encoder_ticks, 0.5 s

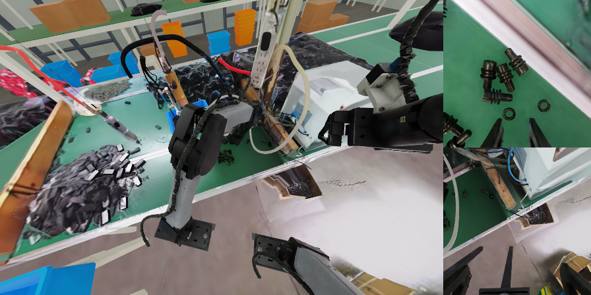R joints -12 76 98 -85 -5 -12, 270 -224 302, 46 -1 -89, 1 -100 2, 93. L joints -24 130 101 -61 -20 -93, 420 57 20, 15 31 -94, 93 -37 2, 28. Camera 56 1 550, 50 17 -85, 19 -98 -8
1911,2916,3162,1086,1993,1915,93,1771,3524,3197,1357,1820,993,28

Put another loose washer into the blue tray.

1911,2916,3162,1086,1993,1915,93,1779,3530,3181,1358,1824,1001,29
